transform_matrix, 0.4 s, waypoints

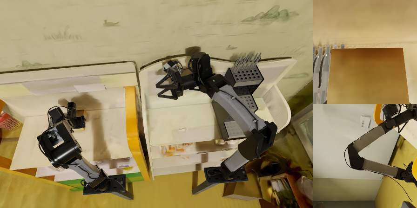R 276 7 400, -17 98 -12, 16 -9 -98, 85. L 364 483 32, 61 -1 -79, -1 -100 0, 68. Camera -139 44 976, 52 -3 -85, -8 -100 -2
right matrix: 0.972 0.161 -0.170 0.276 0.186 -0.094 0.978 0.007 0.142 -0.982 -0.121 0.400; gripper: 0.085
left matrix: 0.792 -0.015 0.611 0.364 -0.012 -1.000 -0.009 0.483 0.611 0.000 -0.792 0.032; gripper: 0.068

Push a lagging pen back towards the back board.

right matrix: 0.972 0.160 -0.171 0.276 0.187 -0.094 0.978 0.007 0.140 -0.983 -0.121 0.400; gripper: 0.084
left matrix: 0.789 -0.011 0.614 0.364 -0.003 -1.000 -0.015 0.465 0.614 0.010 -0.789 0.032; gripper: 0.067
